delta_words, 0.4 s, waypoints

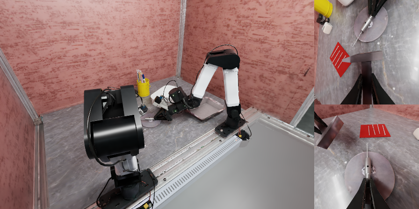R -6 534 670, -84 54 0, 1 1 100, 11. L -137 486 546, 5 81 59, 62 44 -65, 21. Camera 561, 0 55 84, 100 0 0

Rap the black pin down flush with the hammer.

R left 4 up 7 away 2 tipleft 1 close 11 L left 17 down 23 near 32 tipnear 14 ccw 29 tipright 21 close 21
